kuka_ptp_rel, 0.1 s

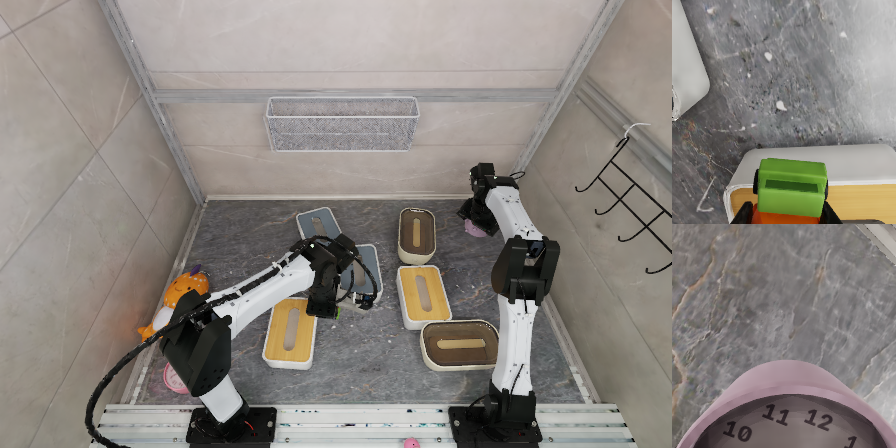R joints -4 138 132 -66 15 39, 530 -393 106, 26 -29 -92, -73 -68 1, 79. L joints -43 96 78 -67 1 57, 231 83 132, 5 -9 -99, -99 15 -6, 33. Camera -121 62 881, 65 0 -76, 0 -100 0

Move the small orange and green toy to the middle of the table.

R: GRIP(74.4)
L: PTP_REL {A1 -1.94, A2 1.16, A3 -1.00, A4 2.05, A5 -0.01, A6 0.39}
L: GRIP(28.4)
